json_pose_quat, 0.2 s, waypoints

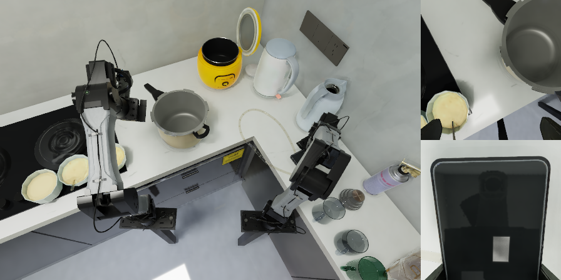R 266 -421 54, 10 -24 -97, -89 -46 2, 73. L 278 272 306, 47 0 -88, -2 -100 -1, 92. Camera -168 10 934, 49 -1 -87, 3 -100 2
{"right": {"position": [0.266, -0.421, 0.054], "rotation": [0.076, 0.847, -0.516, 0.105], "gripper": 0.073}, "left": {"position": [0.278, 0.272, 0.306], "rotation": [0.003, -0.970, 0.014, -0.242], "gripper": 0.092}}

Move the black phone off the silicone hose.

{"right": {"position": [0.268, -0.466, 0.065], "rotation": [0.072, 0.876, -0.459, 0.132], "gripper": 0.067}}
